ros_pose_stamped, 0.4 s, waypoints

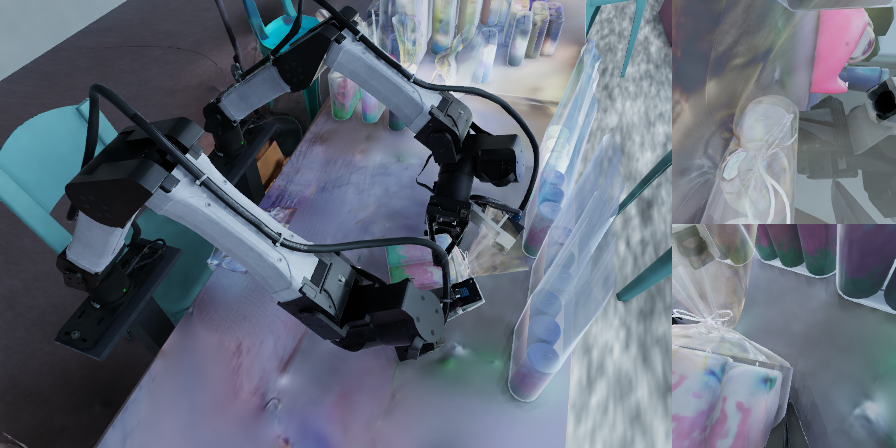R 529 -76 19, 49 62 -61, 57 -76 -31, 0. L 508 -10 56, 4 -92 -38, 6 -38 92, 68. Camera 540 -419 606, -29 60 -75, 93 36 -8
right_pose: {position: {x: 0.5287, y: -0.0758, z: 0.0194}, orientation: {x: -0.870, y: -0.222, z: -0.350, w: 0.268}}
right_gripper: {position: 0.0000}
left_pose: {position: {x: 0.5079, y: -0.0102, z: 0.0560}, orientation: {x: 0.831, y: 0.035, z: 0.000, w: 0.555}}
left_gripper: {position: 0.0683}

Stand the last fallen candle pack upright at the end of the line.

right_pose: {position: {x: 0.5187, y: -0.0719, z: 0.0172}, orientation: {x: -0.867, y: -0.226, z: -0.345, w: 0.279}}
left_pose: {position: {x: 0.5036, y: -0.0123, z: 0.0598}, orientation: {x: 0.815, y: 0.044, z: -0.010, w: 0.577}}
